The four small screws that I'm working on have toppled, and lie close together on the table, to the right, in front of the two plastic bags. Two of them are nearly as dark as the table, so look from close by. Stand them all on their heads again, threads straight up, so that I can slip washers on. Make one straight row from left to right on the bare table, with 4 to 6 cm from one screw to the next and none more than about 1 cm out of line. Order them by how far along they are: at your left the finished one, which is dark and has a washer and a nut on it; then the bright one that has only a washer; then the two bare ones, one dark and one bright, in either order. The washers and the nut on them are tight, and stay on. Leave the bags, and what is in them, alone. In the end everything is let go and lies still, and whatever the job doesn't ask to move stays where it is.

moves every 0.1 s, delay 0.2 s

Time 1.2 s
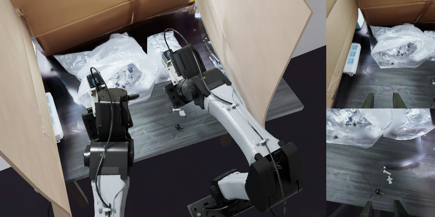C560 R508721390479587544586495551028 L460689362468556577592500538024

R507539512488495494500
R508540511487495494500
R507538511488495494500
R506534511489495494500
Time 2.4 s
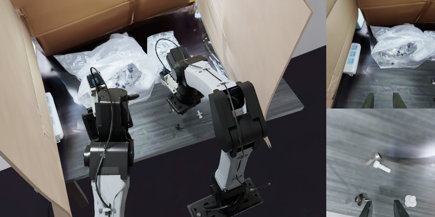C560 R513752394496600507579499561028 L460689362468556577592500538024

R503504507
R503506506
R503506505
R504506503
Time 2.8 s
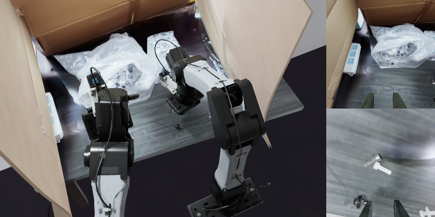C560 R513753395495600508579499562028 L460689362468556577592500538024

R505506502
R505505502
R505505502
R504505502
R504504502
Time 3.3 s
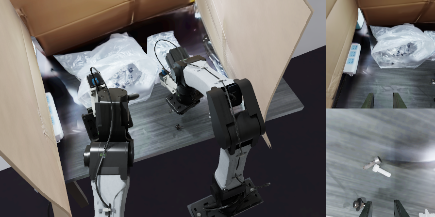C560 R513753395496600508579499562028 L460689362468556577592500538024

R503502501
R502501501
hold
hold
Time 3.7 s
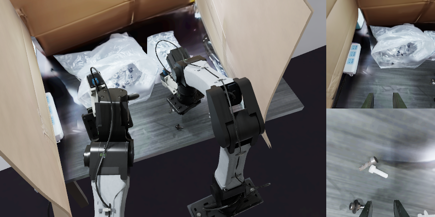C560 R514754395497600508579498561028 L460689362468556577592500538024

hold
R503498500505506502500
R507496501510511504500
R512491500513516504500
R513483503517519505500
R514482503518521506500
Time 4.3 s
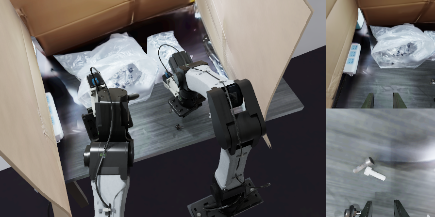C560 R517756395495598517584495554028 L460689362468556577592500538024

R516484501517522506500
R517485501516522506500
R517485502516522506500
R518486502516522506500
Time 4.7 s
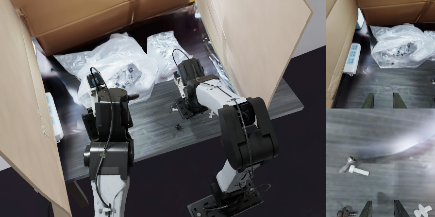C560 R521754396495594534592491538028 L460689362468556577592500538024

R519486502516522506500
R520487501516522506500
R520488501516522506500
R520490500516522506500
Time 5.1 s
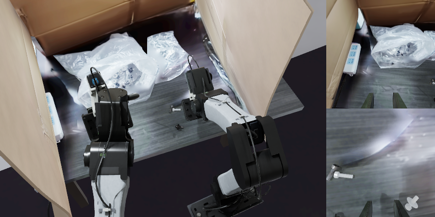C560 R526752396498587550598492518028 L460689362468556577592500538024

R520491500516522506500
R519494499517522506500
R517496499517522506500
R514500497516522506500
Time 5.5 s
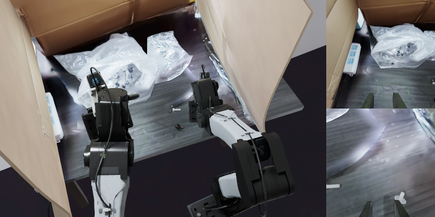C560 R531751397505577564600496498028 L460689362468556577592500538024

R511501497515521506500
R506499497512516505500
R504500498507511503500
R502501498504507502500
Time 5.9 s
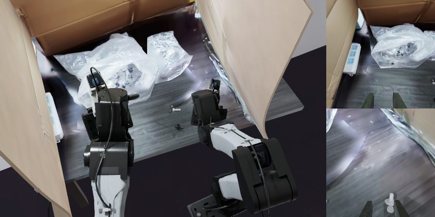C560 R535753396514567573598502479028 L460689362468556577592500538024

R501504498503504502500
R499505498502502502500
R498503498
R498500499
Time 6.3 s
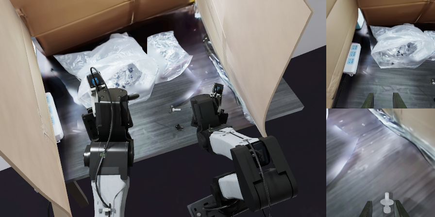C560 R537755395517565574597503474028 L460689362468556577592500538024

R497497501
R497496501
R497496501
R497496501
R497496501
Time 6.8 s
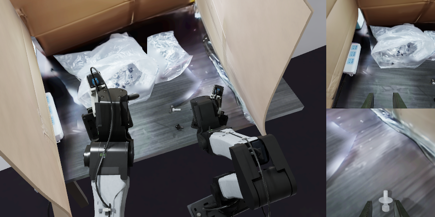C560 R537755395518565574596503474028 L460689362468556577592500538024

R498497501
R499497501
R500497501
R500497501
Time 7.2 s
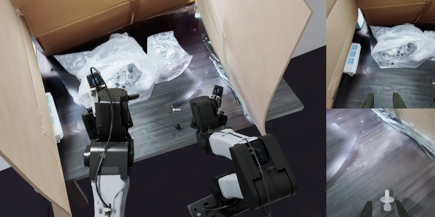C560 R536755395517565574596504473028 L460689362468556577592500538024

R500498501
hold
hold
hold
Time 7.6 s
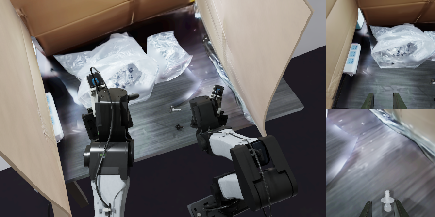C560 R536754395517564575596505473028 L460689362468556577592500538024

R500505499498500499500
R501509497496500498500
R501511496495500498500
R501512496495500498500
R501512496495500498500
R501513495494500498500
R501512495495500498500
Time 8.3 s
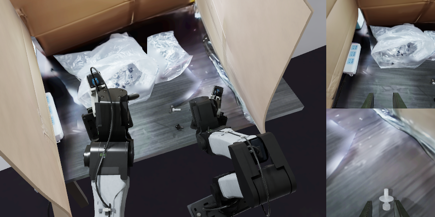C560 R537757394518567572596503473028 L460689362468556577592500538024

R501511496495500498500
R501511496495500498500
R501508497496500499500
R501506498
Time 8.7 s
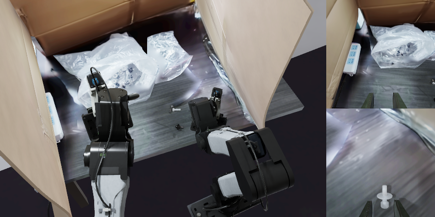C560 R537759393519569570596500473028 L460689362468556577592500538024

R500504498
R500504498
R500504498
R500504498
R500504498
R500502499
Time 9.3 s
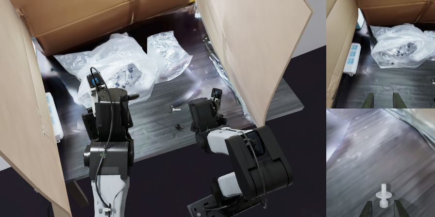C560 R537760393520570569596499473028 L460689362468556577592500538024

hold
hold
hold
R499500501500500500473 L501505502498504497500
R499500501500500500473 L503511505497508494500
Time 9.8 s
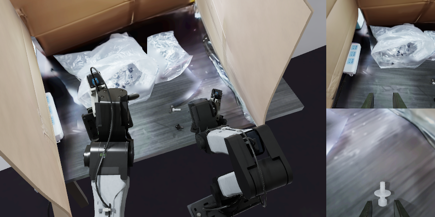C560 R537761392520570568596499473018 L460689362468556577592500538024

R500500501500500500492 L505515507496512492500
R500500501500500500493 L509517509495515491500
R498489505505500501493 L512518511495517491500
R497477509510500503493 L514519512496518490500
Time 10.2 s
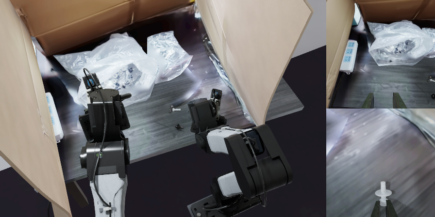C560 R537761393520570568596499473009 L460692362476560576594495534024

R494471509509492506493 L514520512496518490500
R492469507506484507493 L514519512497519490500
R485476503502477506493 L515520512497519490500
R476480502501472504493 L515518512498518490500
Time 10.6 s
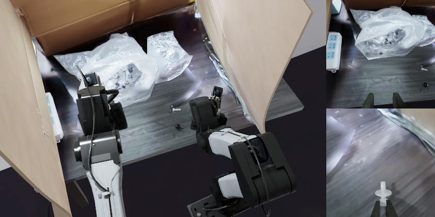C560 R537755394514567573597505476009 L462701366494568573597486521024

R469482502502469502493 L515519512497518490500
R468482501504468502493 L514519512497518490500
R467484500505468501493 L514519512498518490500
R467485499506468500493 L514519512499517490500
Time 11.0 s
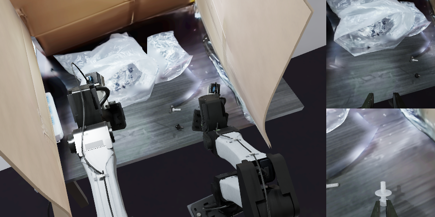C560 R529752392491569572600508505009 L465709370514572568597475506024

R466486497507468500493 L513519512499517490500
R466486497509469500493 L513519511498517490500
R466486497510469500493 L512519511498517490500
R466488495511469500493 L512516512499517490500
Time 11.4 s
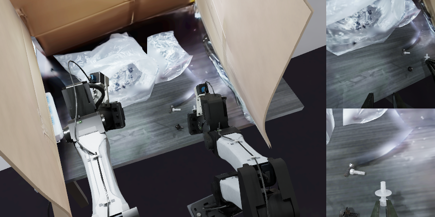C560 R521750391471567569594507533009 L468718373531574560593465495024

R466492493511469499493 L511513512500516490500
R467495491511470499493 L511509514502516490500
R467499488511470499493 L509505516503516490500
R467501486511470499493 L508503517504516490500
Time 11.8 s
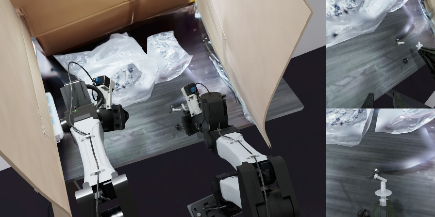C560 R512747391454560566583502556009 L472728375548574548587453486024

R468504483511470499493 L507503518504516490500
R469504482511470499493 L507503518504516490500
R470504482512470500493 L508503518505515490500
R471504482514470501493 L509503518505515490500
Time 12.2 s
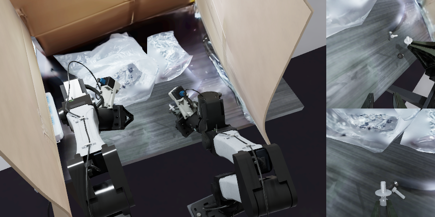C560 R505747390440554559568495573009 L474734377560571537580443478024

R472504481514471501493 L509502518505515490500
R474505480514472501493 L509501518505515490500
R481503482510478501493 L506497516507511492500
R484503483510480501493 L506496515508510493500
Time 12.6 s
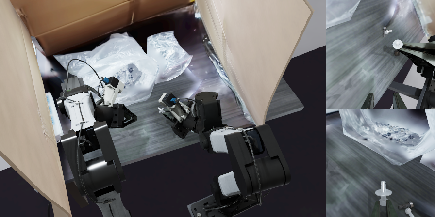C560 R496748389425545549546482587009 L476740380572565524569433471024

R484500485511482502493 L507495514507510493500
R485501486511482502493 L507497514506510493500
R488502485508485502493 L506497513506508494500
R489500487508486502493 L506496512507505496500
